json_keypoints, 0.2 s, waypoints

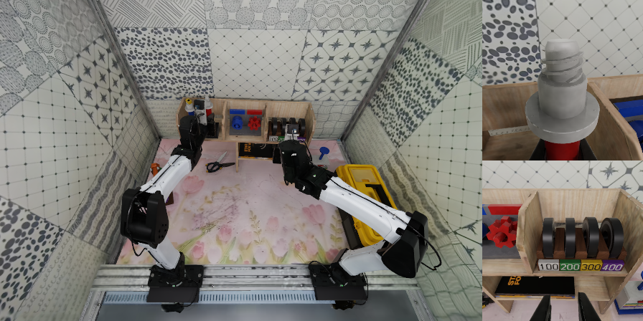R 391 -103 341, 96 -5 -28, -5 -100 0, 25. L 538 198 355, 97 -22 -5, -22 -98 0, 26. Camera -122 72 881, 62 -1 -78, 0 -100 1
{"right": {"points": [276.0, -97.0, 374.6, 392.0, -80.5, 340.5, 389.7, -125.4, 340.6]}, "left": {"points": [420.6, 223.7, 361.9, 532.6, 175.5, 355.3, 542.5, 220.1, 355.3]}}

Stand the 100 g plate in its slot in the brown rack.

{"right": {"points": [276.0, -96.9, 374.8, 392.0, -80.8, 340.5, 389.7, -125.0, 340.6]}, "left": {"points": [420.4, 223.8, 358.2, 535.4, 188.1, 355.0, 539.7, 207.6, 354.9]}}
